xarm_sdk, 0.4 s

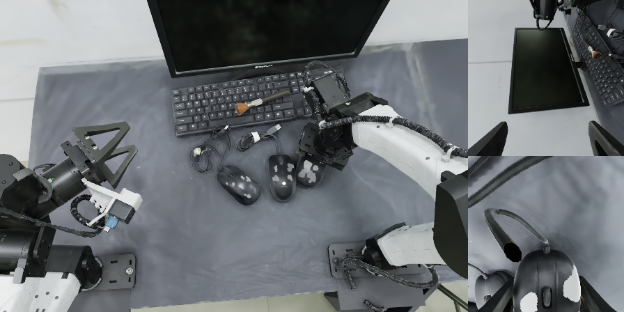R 232 -200 32, 4 7 -100, -38 -92 -8, 58. L 205 169 249, 61 -78 -14, -9 11 -99, 82. Camera -16 -2 821, 31 -1 -95, -5 -100 0
right.set_servo_cartesian([232.2, -199.9, 31.5, -175.6, -0.4, -22.7])
right.set_gripper_position(529)
left.set_servo_cartesian([205.0, 169.1, 248.6, -98.2, 0.0, -142.0])
left.set_gripper_position(746)

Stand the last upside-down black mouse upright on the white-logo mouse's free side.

right.set_servo_cartesian([217.1, -214.6, 20.5, -180.1, 0.5, -24.5])
right.set_gripper_position(429)
left.set_servo_cartesian([205.0, 169.1, 248.6, -98.1, 0.1, -142.0])
left.set_gripper_position(758)
